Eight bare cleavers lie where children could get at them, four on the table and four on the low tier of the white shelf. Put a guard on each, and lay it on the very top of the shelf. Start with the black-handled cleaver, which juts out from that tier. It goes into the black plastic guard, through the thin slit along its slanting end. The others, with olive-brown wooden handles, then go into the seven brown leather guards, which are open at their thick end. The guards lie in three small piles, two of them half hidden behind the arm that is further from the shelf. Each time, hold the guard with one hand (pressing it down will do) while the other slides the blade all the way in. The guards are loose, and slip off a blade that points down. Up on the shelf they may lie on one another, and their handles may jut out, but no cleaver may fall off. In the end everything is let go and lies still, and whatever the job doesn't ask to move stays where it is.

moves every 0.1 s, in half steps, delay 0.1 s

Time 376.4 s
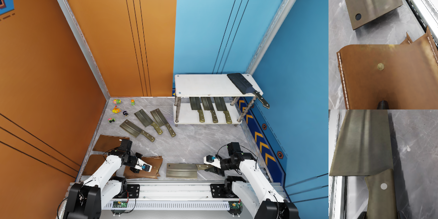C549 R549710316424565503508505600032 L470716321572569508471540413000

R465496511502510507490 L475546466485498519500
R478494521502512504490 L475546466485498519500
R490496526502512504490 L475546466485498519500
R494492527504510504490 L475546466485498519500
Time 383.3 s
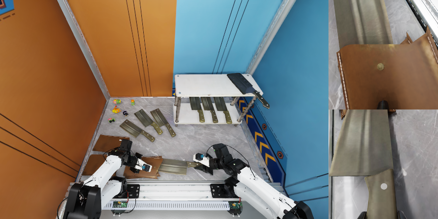C549 R539711322424563514520502598032 L470716321572569508471540413000

R538480492509488503490 L451576438473498538500
R535478480504484501490 L451576438473498538500
R533478468497480503490 L451576438473498538500
R506480467496480504490 L451576438473498538500
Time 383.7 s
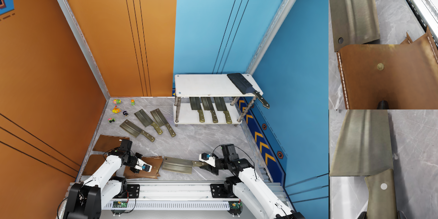C549 R547711321425565514521503598032 L470716321572569508471540413000

R481480471497480509490 L451576438473498538500
R474480478502482510490 L450574440473498538500
R481482488502490510490 L450574440473498538500
R489484498499496510490 L451576438473498538500
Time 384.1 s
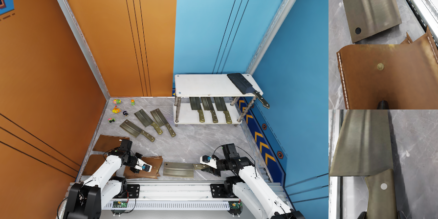C549 R546711318425565508513503599032 L470716321572569508471540413000

R490486499499498507490 L451576438473498538500
R490486499499498507490 L451576438473498538500
R490486499499498507490 L451576438473498538500
R492486500500498508490 L451574438473498538500
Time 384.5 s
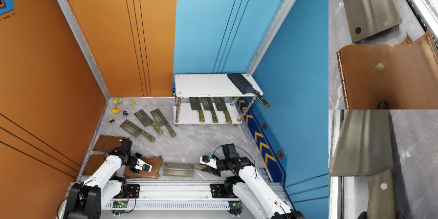C549 R546711318425565508513504599032 L470716321572569508471540413000

R492486500500498508490 L451574438473498538500
R492486500500496508490 L451576438473498538500
R490486499500496508490 L451576438473498538500
R490486499500496508490 L451576438473498538500
R490484499500496508490 L451576438473498538500
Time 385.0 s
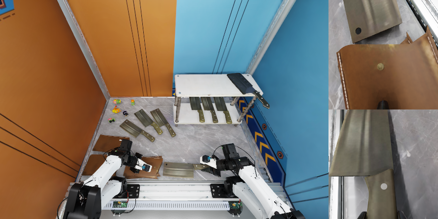C549 R546711318425565507514504599032 L470716321572569508471540413000

R490484499500496508490 L451574438473498538500
R490484499502496507490 L451574438473498538500
R490484499502496507490 L451576438473498538500
R490484499500496508490 L451576438473498538500
R492484500500498508490 L451576438473498538500
R492484500500498508490 L450574440473498538500
R490484499502496507490 L451576438473498538500
R490484499502496507490 L451576438473498538500
R492484500500496508490 L451576438473498538500
R492484500500498508490 L451576438473498538500
R492484500502496507490 L451576438473498538500
R490484499503496508490 L450574440473498538500
R490484499503496508490 L450574440473498538500
R492484500502496507490 L451576438473498538500
R490484499500496508490 L451576438473498538500
R492486500500496508490 L451576438473498538500
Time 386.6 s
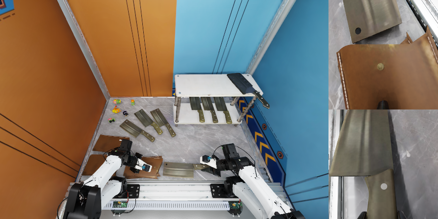C549 R546711318425565508514504599032 L470716321572569508471540413000

R492486500500496508490 L451576438473498538500
R490484499500496508490 L451576438473498538500
R490484499502496507490 L450576440473498538500
R490484499503496508490 L450574440473498538500
R492484500503496508490 L451574438473498538500
R492484500503498508490 L451576438473498538500
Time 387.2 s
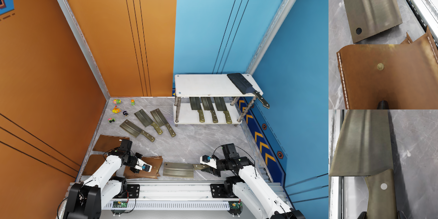C549 R546711318425565507514504599032 L470716321572569508471540413000

R490484499502496507490 L451576438473498538500
R490484499502496507490 L451576438473498538500
R492486500500496508490 L451576438473498538500
R492486500500498508490 L451576438473498538500
